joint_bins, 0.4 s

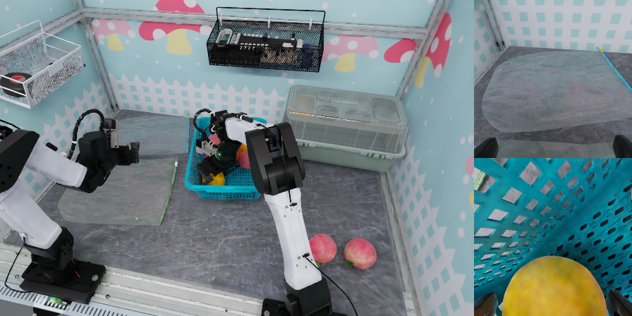R joints 33 132 106 -55 -20 -20, 371 7 45, -6 37 -93, 81 -52 -26, 92. L joints -3 87 23 46 -11 -4, 395 317 119, 94 15 -31, 15 -99 -1, 94. Camera -242 -194 744, 71 14 -69, 19 -98 0

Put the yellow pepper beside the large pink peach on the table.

128 129 129 127 128 127 225 128 128 128 128 128 128 255
